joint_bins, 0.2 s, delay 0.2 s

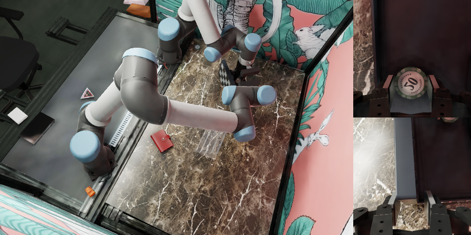R joints -211 -53 76 -108 -63 -99, 490 176 114, -30 35 -89, 80 59 -4, 28. L joints -140 -81 131 -140 -90 31, 440 366 37, 0 0 -100, -76 -65 0, 36. Camera 488 -523 1135, -20 42 -89, 90 44 0

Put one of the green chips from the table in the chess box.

128 128 128 128 128 128 85 128 128 128 127 128 129 144
